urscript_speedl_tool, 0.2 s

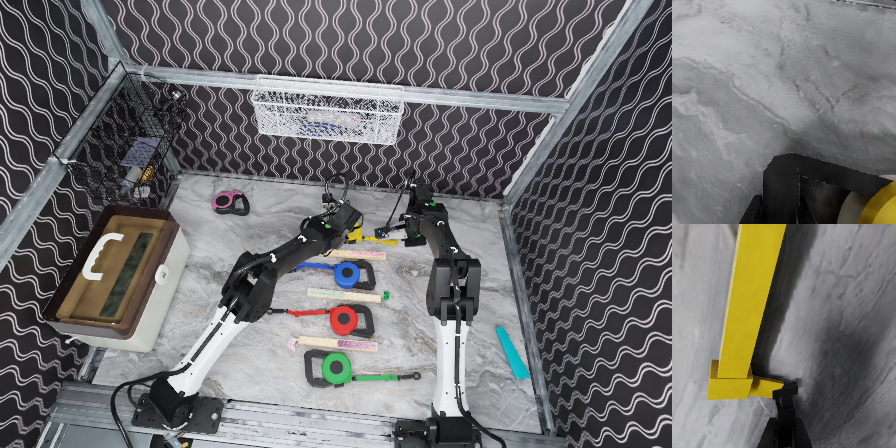R 253 982 633, -4 94 33, -11 -33 94, 10. L 0 970 650, -10 73 67, 99 1 14, 19. Camera 995, 2 82 57, 100 -3 0

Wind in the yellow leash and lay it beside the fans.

speedl(in_tool([0.003, 0.022, -0.044, -0.07, -0.01, -0.01]), a=5) # right
rq_move(255) # right
speedl(in_tool([0.045, 0.001, -0.048, -0.03, 0.05, -0.03]), a=5) # left
rq_move(255) # left
